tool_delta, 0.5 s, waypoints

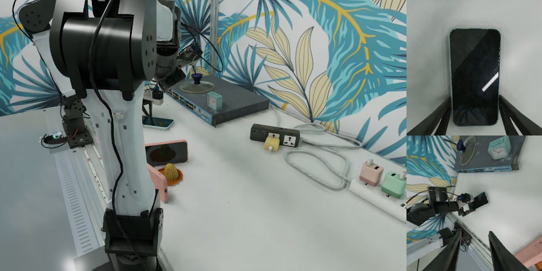R -110 220 716, -15 66 73, 60 65 -46, 46. L -221 416 884, 33 94 -11, -28 -1 -96, 74. Camera 432, 0 48 88, 100 0 0

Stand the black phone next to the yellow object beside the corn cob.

R500500500500499499499 L533515444496511487459
